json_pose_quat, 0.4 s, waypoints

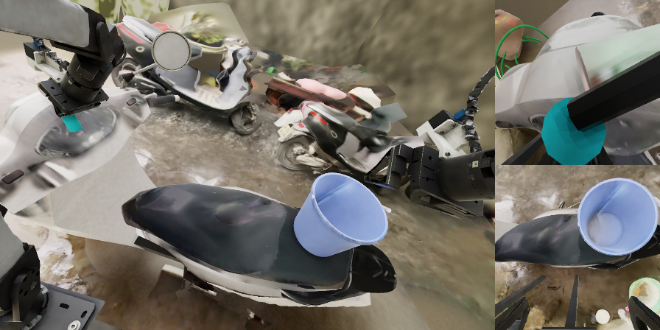R 281 -278 1314, 48 1 -88, -2 -100 -2, 93. L 341 411 1118, -1 54 -84, 98 -18 -13, 27. Camera 9 5 1504, 70 -8 -70, 20 -93 32
{"right": {"position": [0.281, -0.278, 1.314], "rotation": [0.007, -0.968, 0.011, -0.249], "gripper": 0.093}, "left": {"position": [0.341, 0.411, 1.118], "rotation": [0.223, -0.748, -0.601, -0.172], "gripper": 0.027}}

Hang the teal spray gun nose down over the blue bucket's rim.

{"left": {"position": [0.348, 0.371, 1.177], "rotation": [0.210, -0.793, -0.525, -0.224], "gripper": 0.000}}
